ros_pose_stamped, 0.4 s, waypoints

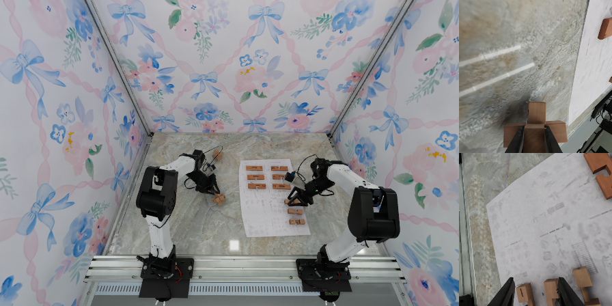R 247 -204 95, -14 65 -75, 88 -26 -40, 41. L 311 127 45, -17 -60 -78, -5 -79 62, 17. Camera -123 67 879, 63 0 -78, 0 -100 1
right_pose: {position: {x: 0.2468, y: -0.2041, z: 0.0952}, orientation: {x: -0.785, y: -0.506, z: -0.127, w: 0.334}}
right_gripper: {position: 0.0407}
left_pose: {position: {x: 0.3115, y: 0.1269, z: 0.0451}, orientation: {x: 0.942, y: -0.054, z: -0.072, w: 0.323}}
left_gripper: {position: 0.0175}

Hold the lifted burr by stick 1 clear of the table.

right_pose: {position: {x: 0.2271, y: -0.1372, z: 0.1371}, orientation: {x: -0.818, y: -0.162, z: 0.045, w: 0.549}}
right_gripper: {position: 0.0412}
left_pose: {position: {x: 0.3104, y: 0.1197, z: 0.0883}, orientation: {x: 0.943, y: -0.110, z: -0.030, w: 0.311}}
left_gripper: {position: 0.0042}
